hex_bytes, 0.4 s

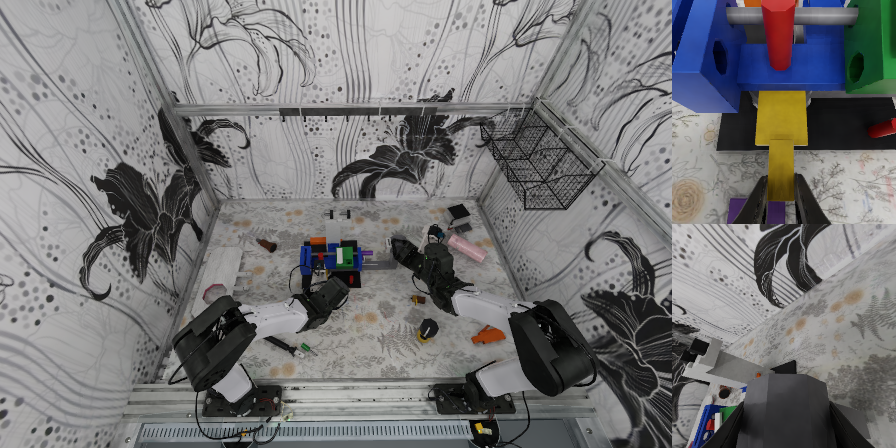R 200 735 525, -37 33 87, 71 70 3, 57. L -53 837 424, -1 71 71, 100 0 1, 17. Camera 895, 0 77 64, 100 1 0

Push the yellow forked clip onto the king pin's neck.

800800800800800800D5E8567FD852800800800FFF
